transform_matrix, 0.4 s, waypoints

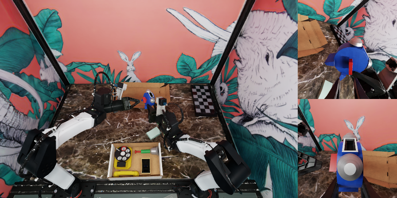R 367 -79 221, 90 43 -6, 40 -89 -23, 32. L 374 -2 243, 42 -87 -25, -47 -45 76, 25. Camera -126 -58 870, 64 -1 -77, -1 -100 0
right matrix: 0.150 0.403 0.903 0.367 -0.182 -0.886 0.426 -0.079 0.972 -0.228 -0.059 0.221; gripper: 0.032
left matrix: 0.777 -0.472 0.416 0.374 0.196 -0.446 -0.873 -0.002 0.598 0.760 -0.255 0.243; gripper: 0.025

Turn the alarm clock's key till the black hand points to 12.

right matrix: 0.145 0.411 0.900 0.367 -0.176 -0.884 0.432 -0.079 0.974 -0.221 -0.056 0.221; gripper: 0.010
left matrix: 0.766 -0.487 0.419 0.376 0.196 -0.444 -0.874 -0.006 0.612 0.752 -0.245 0.248; gripper: 0.026
